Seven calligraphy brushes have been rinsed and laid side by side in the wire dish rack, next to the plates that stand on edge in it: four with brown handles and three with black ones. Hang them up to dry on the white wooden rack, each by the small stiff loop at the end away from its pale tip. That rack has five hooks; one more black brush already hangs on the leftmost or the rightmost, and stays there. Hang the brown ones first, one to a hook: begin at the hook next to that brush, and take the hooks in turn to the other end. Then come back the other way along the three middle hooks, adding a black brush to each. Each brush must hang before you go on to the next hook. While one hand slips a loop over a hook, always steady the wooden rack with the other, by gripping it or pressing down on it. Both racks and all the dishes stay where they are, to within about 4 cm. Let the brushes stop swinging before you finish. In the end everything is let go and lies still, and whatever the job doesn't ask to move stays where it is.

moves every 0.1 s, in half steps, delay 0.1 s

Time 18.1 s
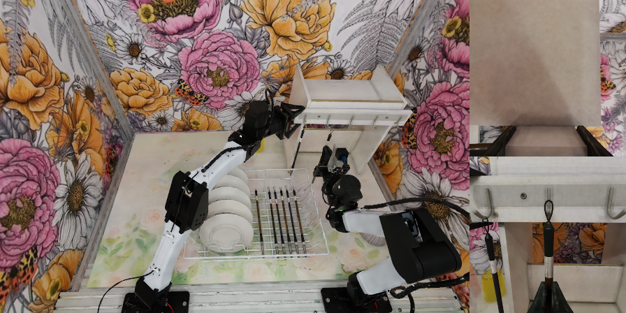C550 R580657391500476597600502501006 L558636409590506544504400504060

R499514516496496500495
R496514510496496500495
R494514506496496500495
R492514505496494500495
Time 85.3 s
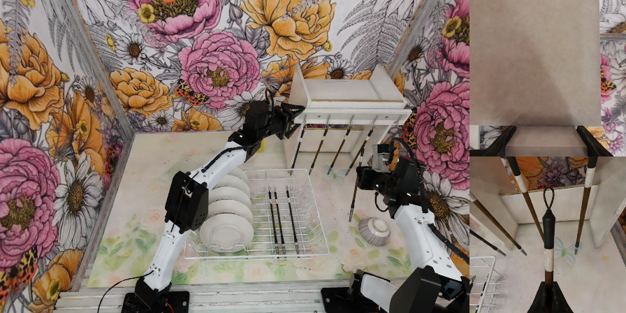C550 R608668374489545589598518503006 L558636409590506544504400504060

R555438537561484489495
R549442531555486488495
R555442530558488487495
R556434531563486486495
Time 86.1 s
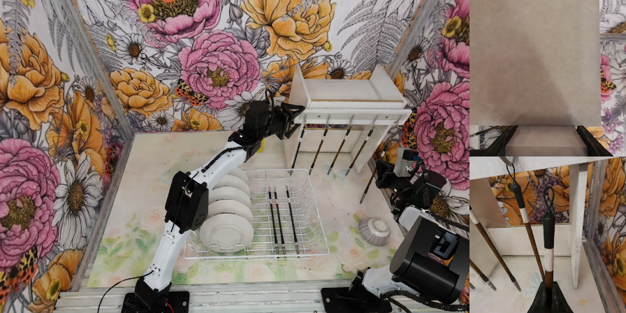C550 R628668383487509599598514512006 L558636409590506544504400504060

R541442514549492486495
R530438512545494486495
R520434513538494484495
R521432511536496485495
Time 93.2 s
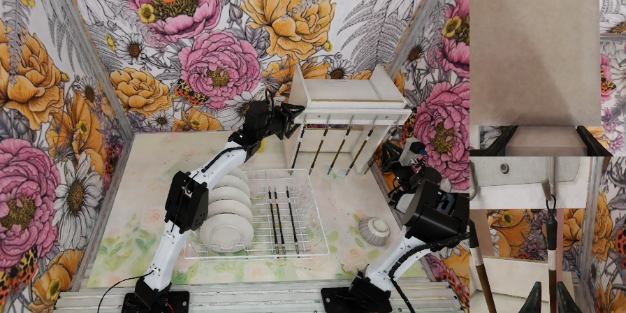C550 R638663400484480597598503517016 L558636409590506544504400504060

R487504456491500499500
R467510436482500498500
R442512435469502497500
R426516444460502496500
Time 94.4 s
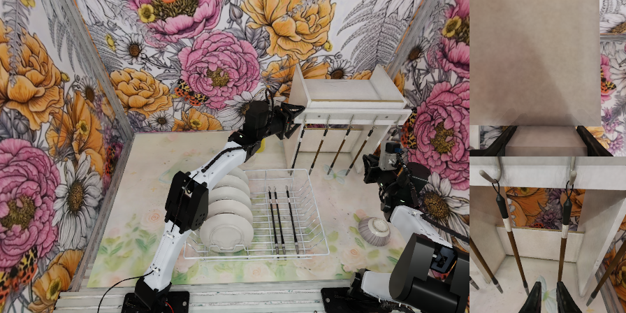C550 R613663384487516598599502513016 L558636409590506544504400504060

R441554458449510498500
R451540462458508499500
R448534458457508497500
R448538455453512499500
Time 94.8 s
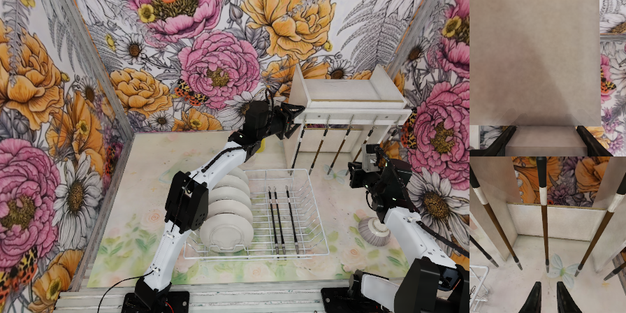C550 R602668380489535593599503511016 L558636409590506544504400504060

R452534460458510499500
R451530455458512499500
R451532450455514500500
R457526456461514499500
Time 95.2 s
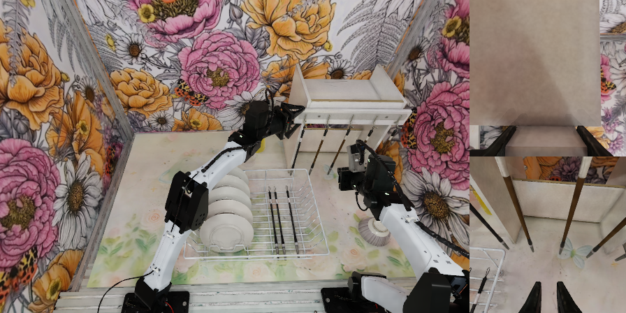C550 R592672375491552585600501510016 L558636409590506544504400504060

R451528455458514499500
R452540453453516499500
R458540457456516498500
R454542457456514498500
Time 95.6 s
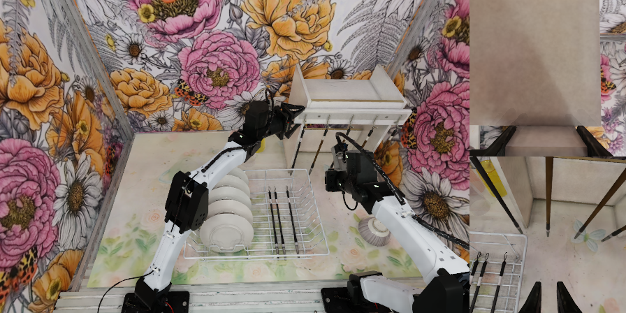C550 R581673371493566575600501509016 L558636409590506544504400504060

R451542457454516497500
R454538461459514498500
R448542462458514499500
R448544462456514498500
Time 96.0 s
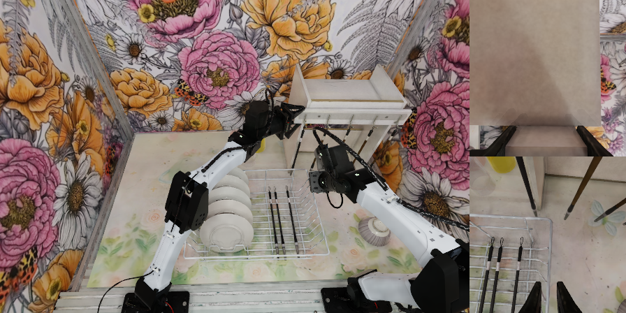C550 R570677367495578562600500508016 L558636409590506544504400504060

R446542466457512497500
R440544464457510497500
R441546463456512496500
R443544464456512496500
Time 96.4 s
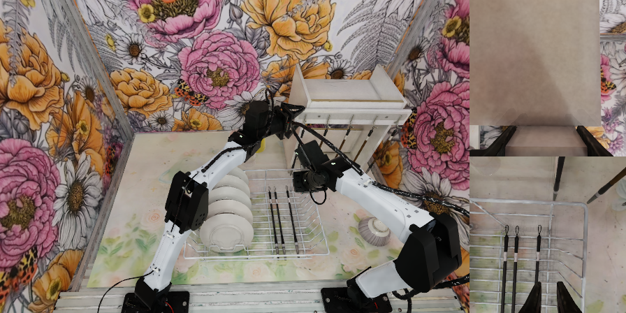C550 R557681365496588548600501506016 L558636409590506544504400504060

R446554466457512497500
R452562463459510498500
R461562461462510497500
R473560464468508499500
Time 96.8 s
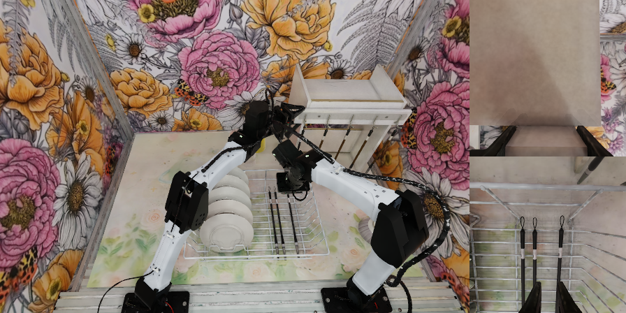C550 R547688365499594534600499504016 L558636409590506544504400504060

R484552469477508499500
R495546473481508500500
R498542477484506499500
R499546476484506499500
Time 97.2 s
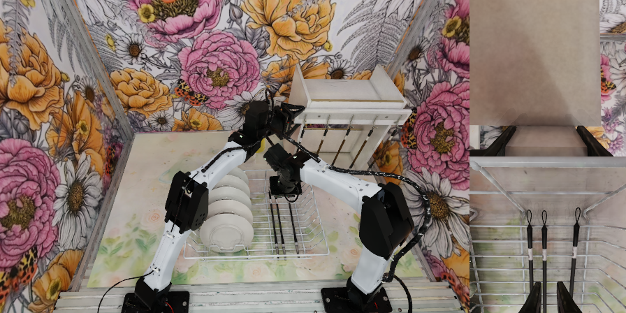C550 R542694364500596528600500502016 L558636409590506544504400504060

R503542473482504498500
R505542470483504497500
R507540471483504497500
R507542471483504497500
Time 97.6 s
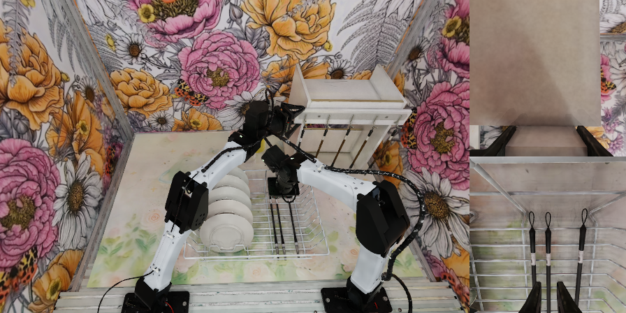C550 R541696364499596528600500501016 L558636409590506544504400504060

R507544471483504497500
R508540469483502497500
R509534470483502497500
R509528470485502498500
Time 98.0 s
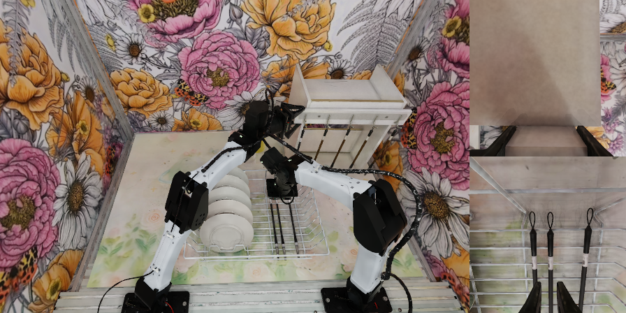C550 R540699364499596527600500501016 L558636409590506544504400504060

R512526470485502498500
R512526470483502497500
R513526468483502497500
R513522473486504496500
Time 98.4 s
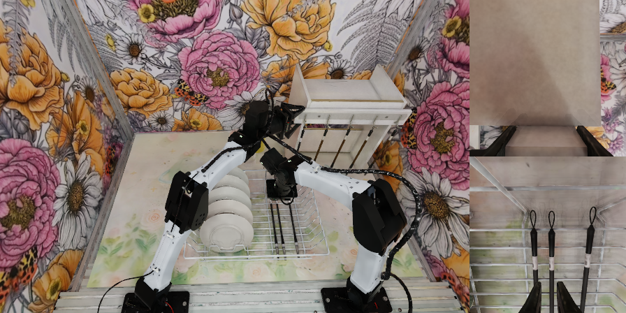C550 R540700364499597526600501501016 L558636409590506544504400504060

R512516477489502495500
R509508486492502497500
R504502493
R502500497
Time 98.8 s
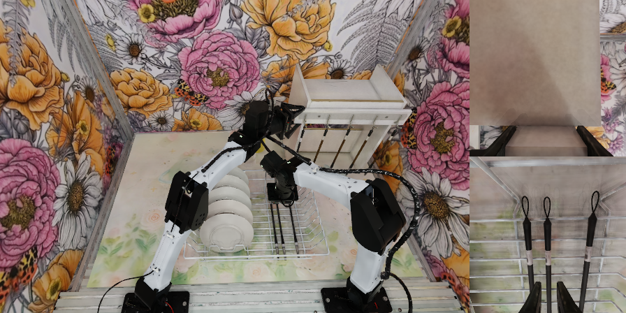C550 R541702361500598521600500500016 L558636409590506544504400504060

hold
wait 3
R501508503
R501516503
R499526502
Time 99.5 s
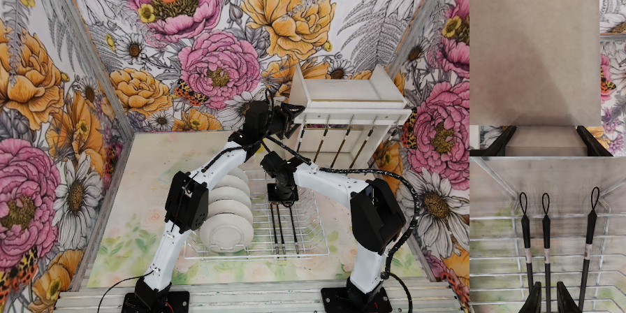C550 R542703360501598520600499500016 L558636409590506544504400504060

R497530505503498499500
R495528508
R493522512505498503500
R494512513505498503500
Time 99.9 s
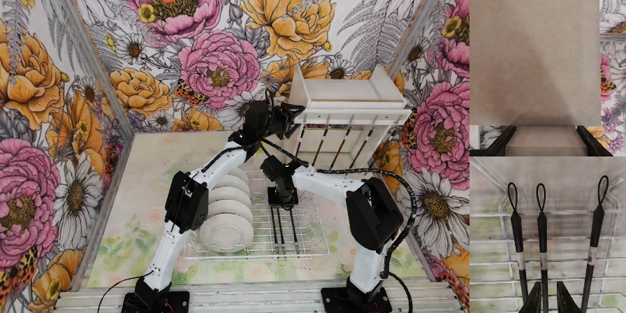C550 R542707359502598518600498500016 L558636409590506544504400504060

R493510512505498503500
R492512509
R493518507
R493518507
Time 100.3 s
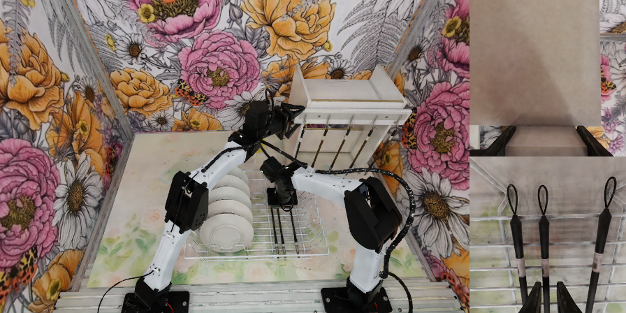C550 R542709360501598519600499500016 L558636409590506544504400504060

R495512508
R496508507
R497504505
R497504505
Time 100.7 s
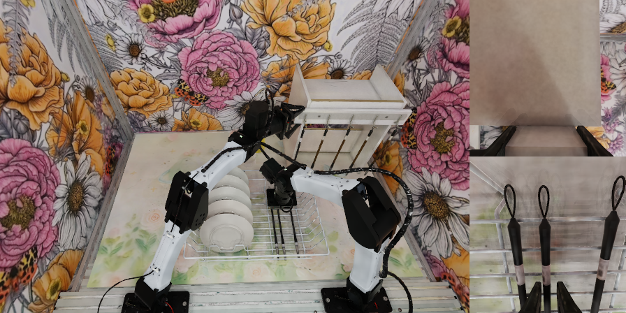C550 R542711360501598519600499500016 L558636409590506544504400504060

R497502505
R495502504
R496502502
hold
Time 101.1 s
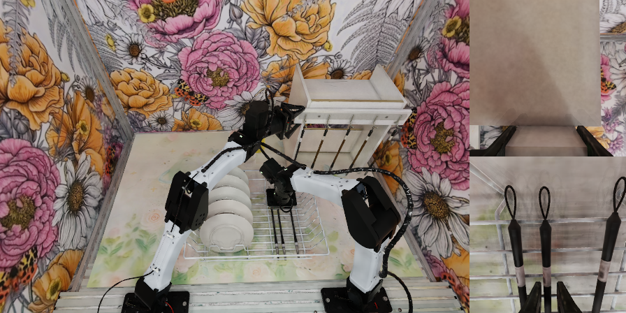C550 R542711360501598520600499500016 L558636409590506544504400504060

hold
hold
hold
hold
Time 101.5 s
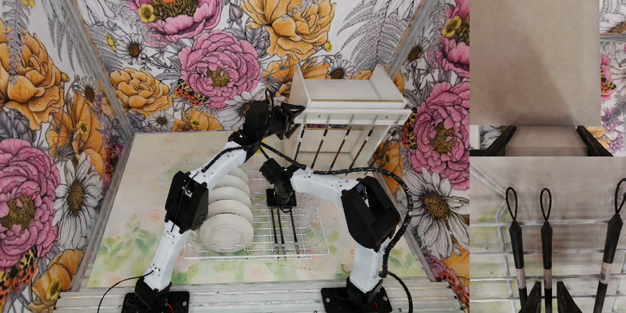C550 R541711360500598520600500500016 L558636409590506544504400504060

hold
R500498500501500498483
R500498500501500498483
R500500500501500498495
R502500501500500500495
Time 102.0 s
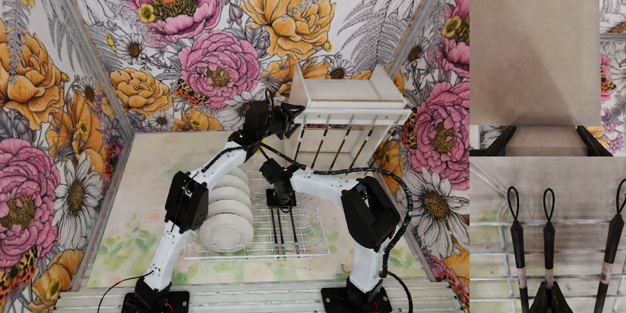C550 R541711360500598520600500501006 L558636409590506544504400504060

R502500501500500500495
R503486502
R505472503
R507448504
R506426506
R514394509506500502495
R525370509511500502495
R544346509518500502495
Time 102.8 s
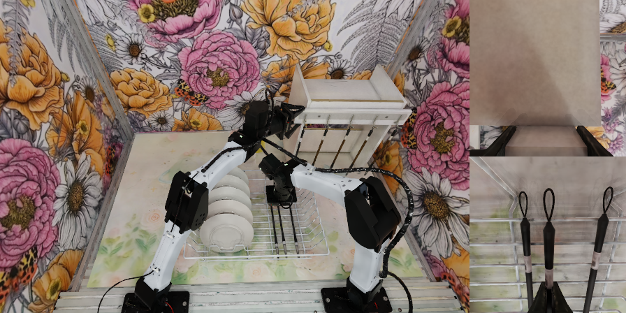C550 R541704361501598519600499502006 L558636409590506544504400504060

R557334510525502502495
R582346509532502499495
R601360509534500498495
R621380510540500497495
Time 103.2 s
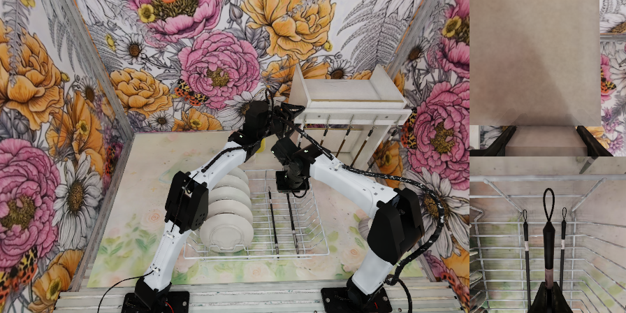C550 R548682363498595531600501501006 L558636409590506544504400504060

R630394511544500497495
R618416511543498496495
R597426519543496496495
R580432527544494497495
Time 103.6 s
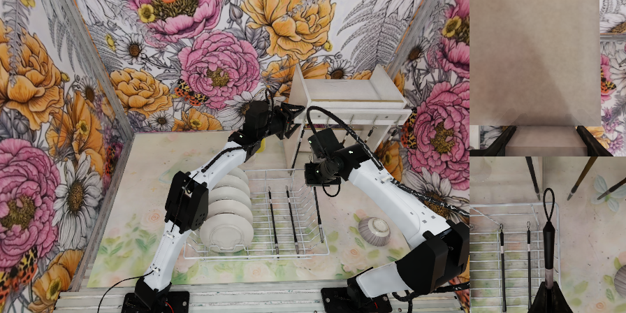C550 R568668363499588548600501499006 L558636409590506544504400504060

R577442535550496499495
R579444540557496500495
R549450535548494502495
R539450543553494503495
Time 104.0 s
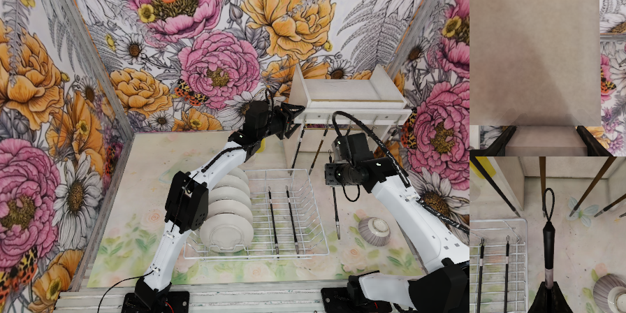C550 R583665365502578562600499498006 L558636409590506544504400504060

R536454551560494502495
R551458554567496502495
R556448557574496502495
R555432563582494502495
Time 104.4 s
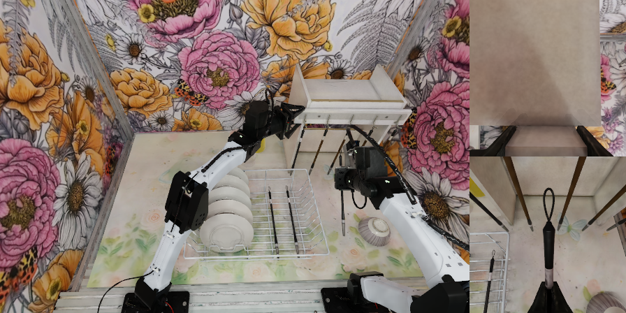C550 R591668368503566575600499497006 L558636409590506544504400504060

R552424564584494501495
R552416564585492500495
R551410561588492499495
R552404559589492497495
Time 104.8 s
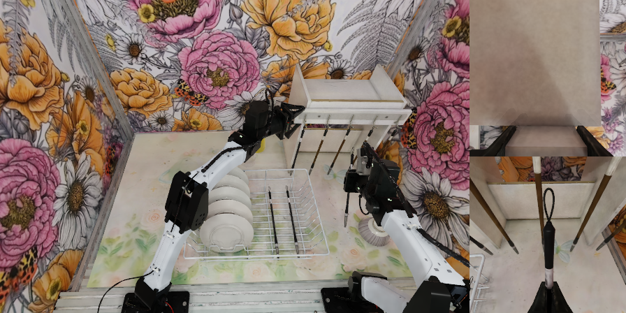C550 R602671374504545589600502495006 L558636409590506544504400504060

R553406555589492495495
R551404551588492492495
R545398541586492491495
R531392529578492493495
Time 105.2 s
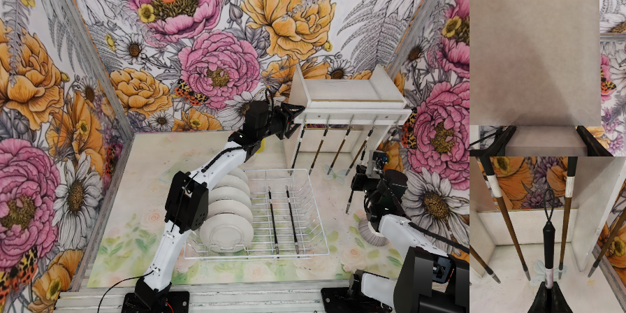C550 R612673382505520598600504494005 L558636409590506544504400504060

R522390526571492493495
R515394521562494492495
R513408517555496492495
R513418513546496494495
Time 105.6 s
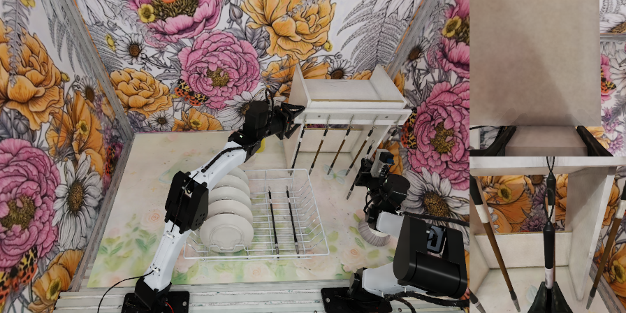C550 R617670387504500600600504496005 L558636409590506544504400504060

R510422506539498494495
R506424506534498495495
R502426508529498495495
R500434514527498495495
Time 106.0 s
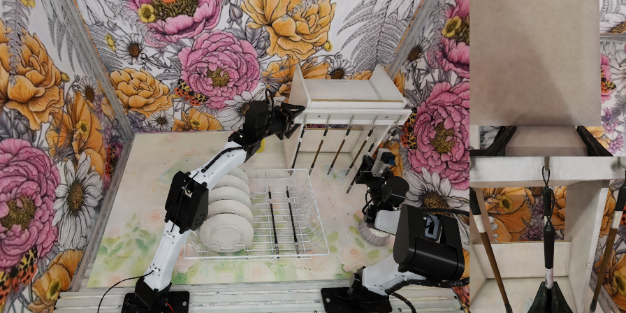C550 R618668389504491600600504497005 L558636409590506544504400504060

R500440519524498496495
R500440514522498495495
R497440508522498495495
R497438505522498495495
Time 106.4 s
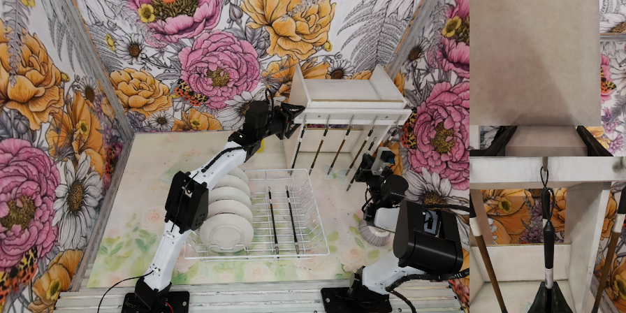C550 R618668391503490599600504497005 L558636409590506544504400504060

R498440503522498495495
R500440504521498497495
R500442504521498497495
R499448502518498497495
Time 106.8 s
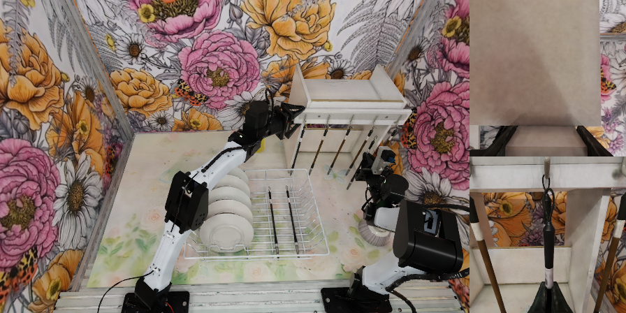C550 R618666392503487599600503497005 L558636409590506544504400504060

R498466499513498499495
R498482499507500500495
R498490499
R498494499
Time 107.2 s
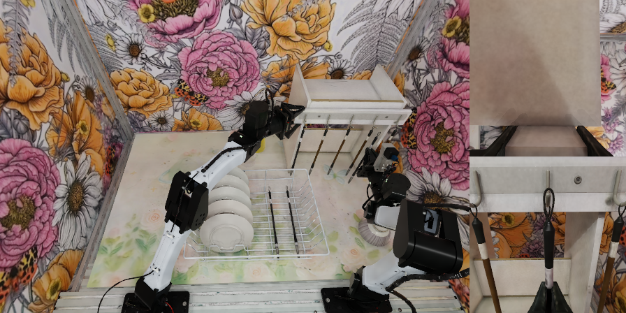C550 R618661392503481598600502498005 L558636409590506544504400504060

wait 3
R501498506
R502496511
R502496511
R505504515
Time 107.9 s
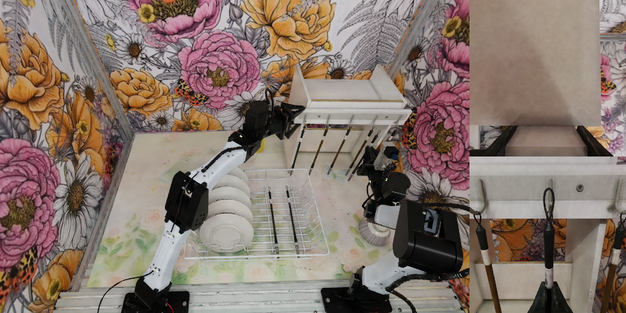C550 R618658393502478598600502499005 L558636409590506544504400504060

R505512518494502501495
R506518516493502500495
R506524513492502502495
R506528509489502502495
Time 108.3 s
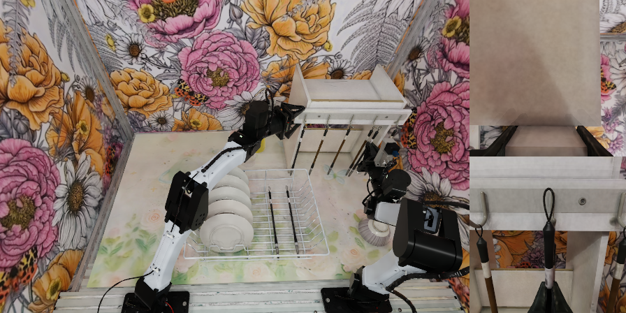C550 R618656395501476597600501499005 L558636409590506544504400504060

R507528507491502504495
R506526506492502502495
R506524506492502502495
R507522504492502502495
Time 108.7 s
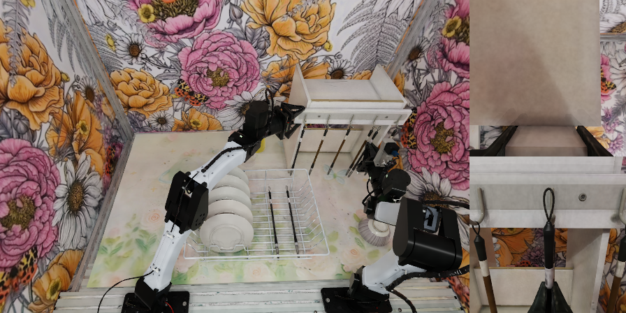C550 R618657395501478597600502499005 L558636409590506544504400504060

R505514503494502501495
R503508502
R504504500
hold
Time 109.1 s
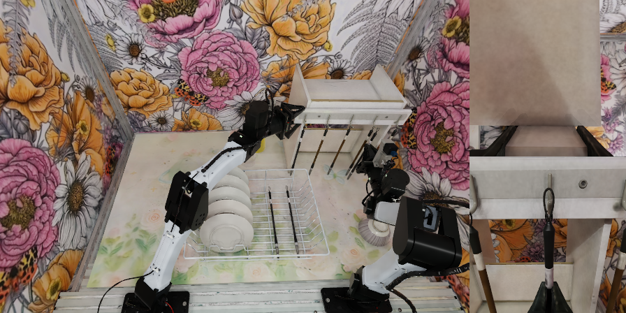C550 R618659395502481598600503499005 L558636409590506544504400504060

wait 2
R501498503
R500498507
R501498510
R502498511
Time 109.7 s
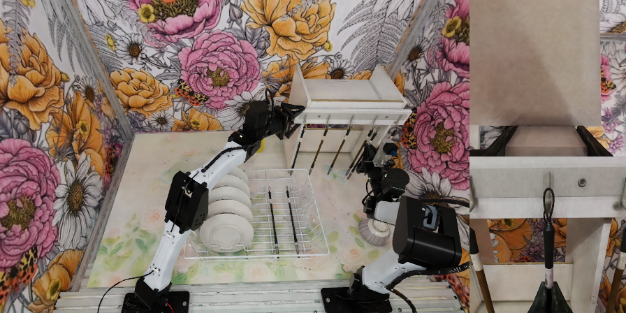C550 R618659396502481598600503498005 L558636409590506544504400504060

R501502510
R498504511
R498506511
R498506511
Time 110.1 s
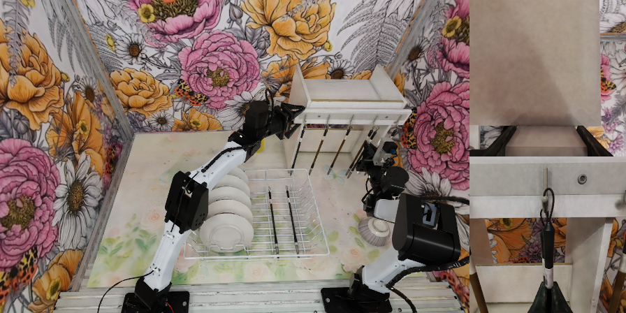C550 R619660398502481598600503498005 L558636409590506544504400504060

R498504511
R498502511
R498498506
R499492502
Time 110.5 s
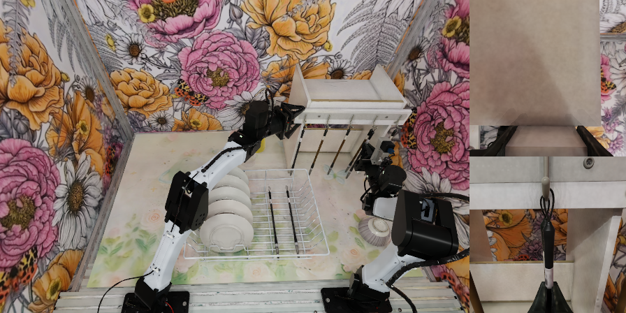C550 R619662400502483598600503499005 L558636409590506544504400504060

R500490500
R501490498
R499490497
R499490497
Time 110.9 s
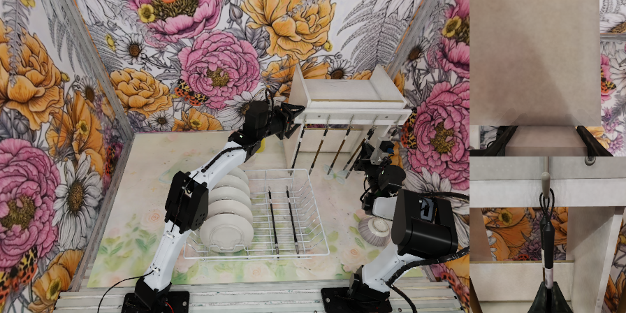C550 R619663400502483598600503499005 L558636409590506544504400504060

R499490497
R498492499
R498496499
hold
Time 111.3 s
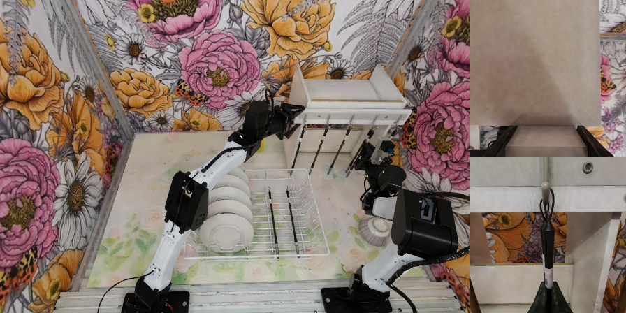C550 R619661400502481598600502498005 L558636409590506544504400504060

hold
hold
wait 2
R498502499500500500514
R498502499500500500512
